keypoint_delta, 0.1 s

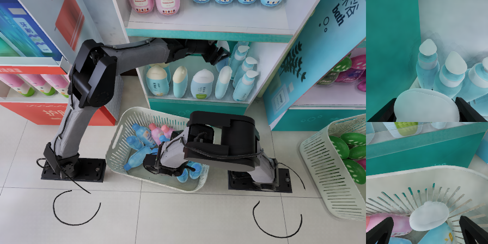R 39 729 246, 34 58 74, 91 0 -41, 91. L 147 567 542, 83 44 35, 40 -2 -92, 74. Camera 905, 0 92 39, 100 0 0

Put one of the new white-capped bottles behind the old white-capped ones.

R500500500496500502504500498 L508510500477516521513517450
